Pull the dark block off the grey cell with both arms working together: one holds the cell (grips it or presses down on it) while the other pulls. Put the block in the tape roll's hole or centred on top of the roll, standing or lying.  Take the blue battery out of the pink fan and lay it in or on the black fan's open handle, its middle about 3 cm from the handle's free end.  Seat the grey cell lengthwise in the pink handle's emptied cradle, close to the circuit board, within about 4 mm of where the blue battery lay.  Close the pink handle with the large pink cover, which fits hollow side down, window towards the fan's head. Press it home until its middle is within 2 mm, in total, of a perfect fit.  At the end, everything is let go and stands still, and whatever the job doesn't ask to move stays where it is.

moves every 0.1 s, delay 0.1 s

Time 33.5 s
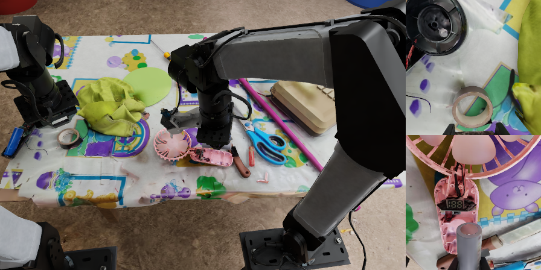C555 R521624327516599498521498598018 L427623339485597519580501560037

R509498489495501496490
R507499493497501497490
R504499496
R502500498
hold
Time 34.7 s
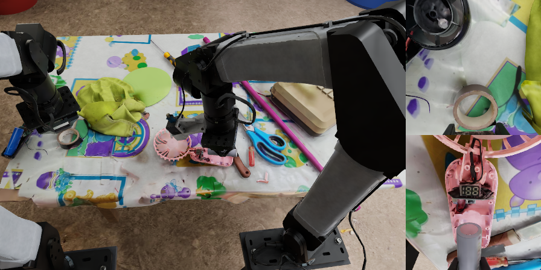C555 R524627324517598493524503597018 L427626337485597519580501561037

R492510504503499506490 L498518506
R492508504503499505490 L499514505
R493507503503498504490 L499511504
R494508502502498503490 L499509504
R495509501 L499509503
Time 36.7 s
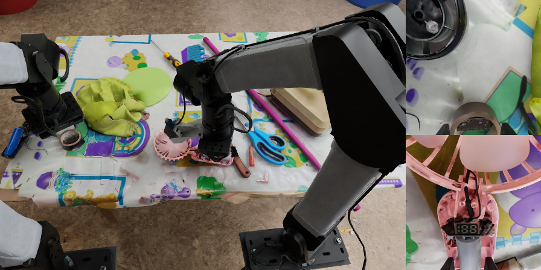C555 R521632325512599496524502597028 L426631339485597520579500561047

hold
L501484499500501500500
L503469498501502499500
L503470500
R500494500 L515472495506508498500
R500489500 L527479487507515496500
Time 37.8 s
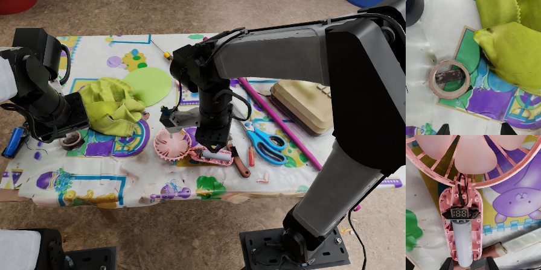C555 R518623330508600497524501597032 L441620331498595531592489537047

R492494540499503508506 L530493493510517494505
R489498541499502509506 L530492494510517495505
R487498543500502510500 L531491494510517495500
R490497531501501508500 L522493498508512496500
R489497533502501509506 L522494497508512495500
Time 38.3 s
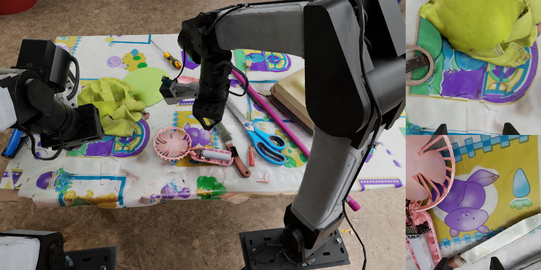C555 R515623346499600496528504596038 L450619327509592538597483518051

R488497536502501510506 L524494496509512495500
R485497547503503511500 L529493493510515494500
R489498537502502509500 L523492496509512495500
R489497536503502509506 L523492498509512495500
R488497537503502509506 L525493496509513495500
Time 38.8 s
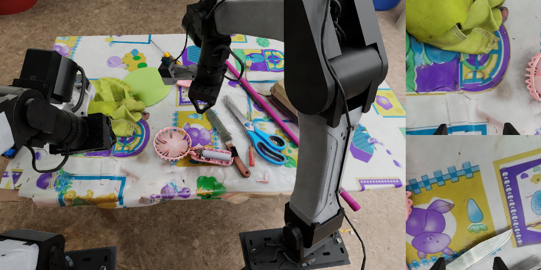C555 R512623357490599498529505596046 L457617324518589542598478503051

R486496546504502511500 L530493493509515494500
R490497535503502509500 L522492496508511495500
R491498535503502509505 L523491497508511495500
R489497538503502509505 L525492496509513494500
R486497547504502510500 L530492493510515494500
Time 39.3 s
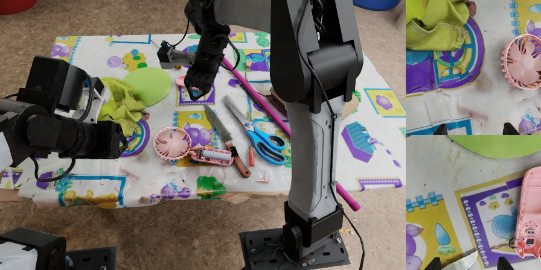C555 R507623371480598502530505595053 L466616321528586543596475487051

R492498534502502508500 L523493496508511494500
R493498532502502508506 L523491497509512494505
R491498535503502509506 L525491496509513494505
R488497544504502510500 L530491493510515493500
R493499534503501508500 L524491496509512494500
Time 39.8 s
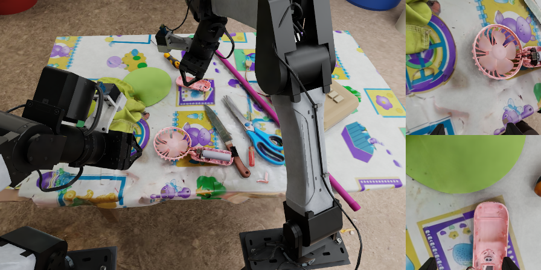C555 R502623386471595507532503595058 L474615317538581544592473471055

R498499518501501505500 L525490495509512494500
R501499506499501503500 L527490494510513493500
R501497504 L530489493510515493500
R501497505 L522490497508511494500
R501498505 L520490499508509494500
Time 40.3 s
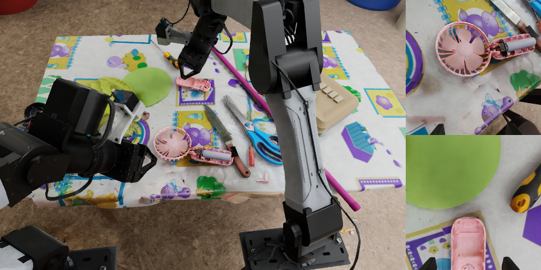C555 R502623389468595507532503595058 L482614313548577542585472456055

R501499505 L518491499508509494500
R502499505 L519491497507509494500
R502500503 L517491498507508494500
R502500502 L517490499507508494500
L516491499507507494500
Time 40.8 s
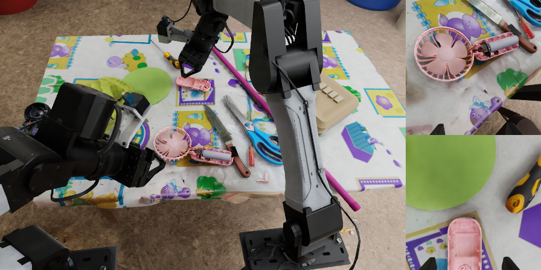C555 R502623391467594508533504594058 L487613312553575541581471448055

L516491498507507494500
L515491498506507494500
L512491500506505495500
L510491501505504495500
L508492502505503496500
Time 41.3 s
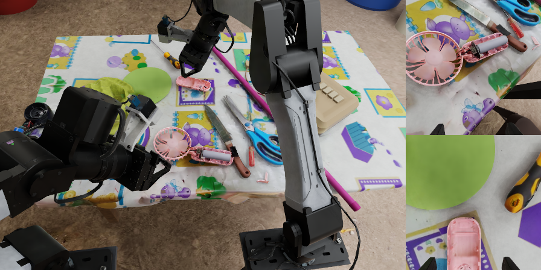C555 R502623391467594508533504594058 L489612311556573540577471443055

L507493502504503496500
L507493502504502496500
L507493502504502496500
L506494501503502496500
L504495501502501497500
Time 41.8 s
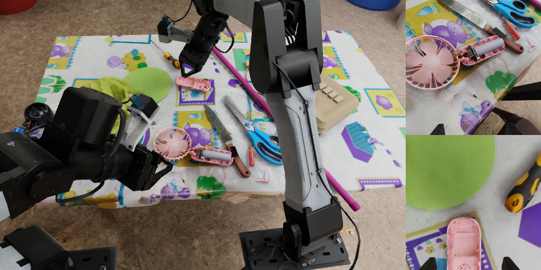C555 R502623391467594508533504594058 L491611311558571541576471442055

L503497501
hold
hold
hold
hold
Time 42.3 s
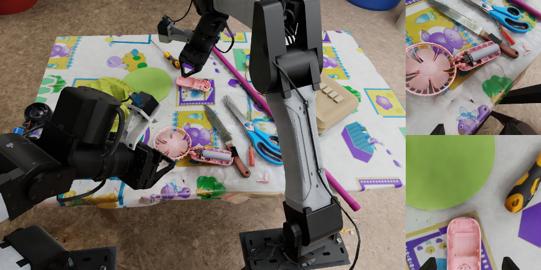C555 R502623391467594508533504594058 L491610311560569541575471441055

L499502499
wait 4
R497509498501499499500
R494517497
R494523497501499498500
R493525497
R493521499503499498500
R496520500503500498500
R498518501
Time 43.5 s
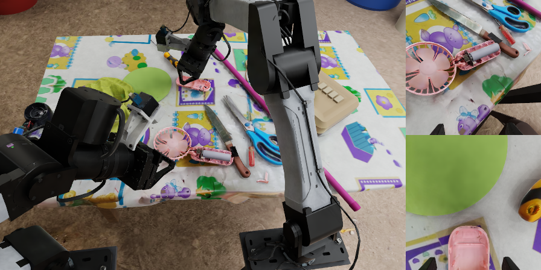C555 R501631389467594507531504595059 L491611311559569541575471441055

R500516503
R499512503
R500510501
R500508500
R501507499
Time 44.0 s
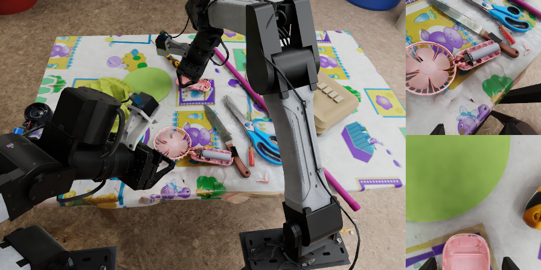C555 R500633390467594509531502595059 L491611311559569541575471441055

R501507499
R501507498
R500506498500500498495
R499503499500500499495
R499500500500500500493
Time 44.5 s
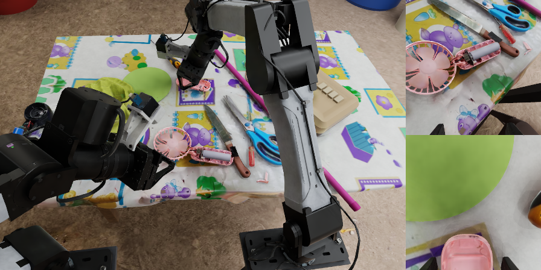C555 R500634390469595509532502595054 L491611311559569541575471441055

R500500501500500500493
R500500500500500500493
R500500500500500500495
hold
hold
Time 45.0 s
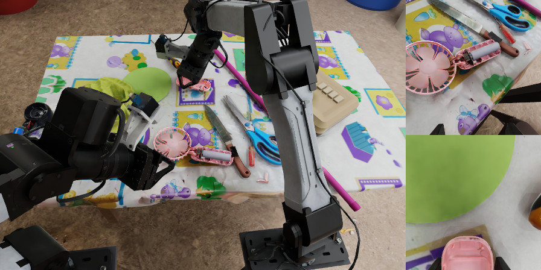C555 R500634390469595509532502595045 L491611311559569541575471441055

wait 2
R500500500500500500495
R500500500500500500495
R500500500500500500493
R500500500500500500493
R500500500500500500495
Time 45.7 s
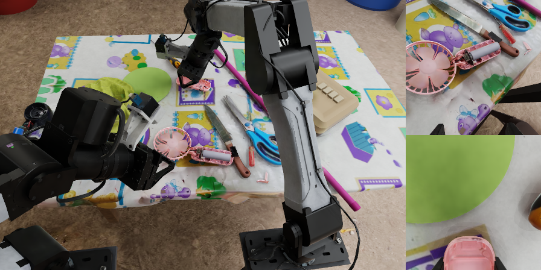C555 R500634390469595509532502595040 L491611311559569541575471441055

R500500500500500500495
R500495501500500500506
R500490501
R500476501500501501500
R500462501500503502500
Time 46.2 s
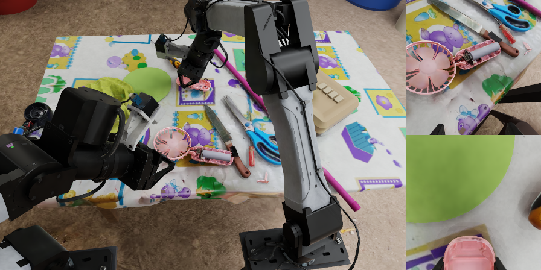C555 R500633390469595509532502595040 L491611311559569541575471441055

R501461501499509507500
R502463499499514512500
R503466498499518517500
R502464501500520520500
R501461509502521523500
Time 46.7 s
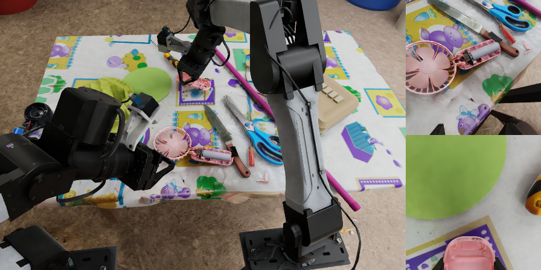C555 R501629387463592508545510588040 L491611311559569541575471441055

R499461513503521524500
R497462512503520525500
R496462511502520525500
R495461512502519526500 L502498514497499493500
R496459513502518527500 L504496528493498487500
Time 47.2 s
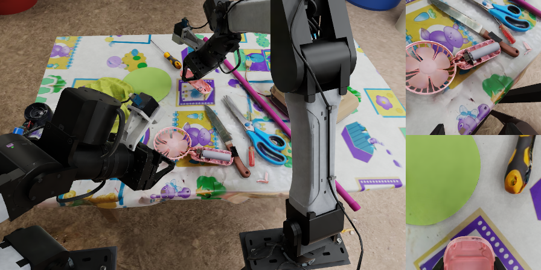C555 R503626387447583517564526573040 L491610311560569541575470441055

R497458513501517528500 L506492540491498481500
R498458512501516528500 L512487543491500477500
R497457512500515528500 L518475546496501473500
R497456511500514528500 L519468548498501471500
R497455511499512528500 L518469549498500472500
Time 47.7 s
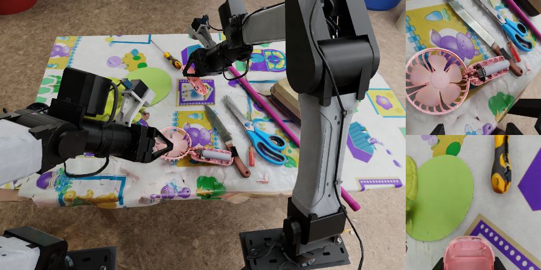C555 R504623388431569524568549554040 L491615326571562533570443457055

R499454510499511529500 L516471549496500472500
R500453510498510529500 L515472549496499473500
R501453509498509529500 L514473549495499473500
R500452508497507529500 L512474549495499473500
R501451507497506529500 L511474549495498473500
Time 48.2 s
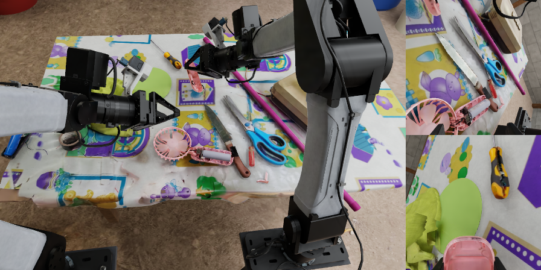C555 R505619389419550529558574534040 L494612343585543531552420470055

R501450506496504529500 L510474549494498473500
R503451506496502528500 L509474548494498474500
R503451505495500528500 L508473549494498474500
R504455503494498527500 L507474549494498474500
R503465501496497520500 L505477535498499481500
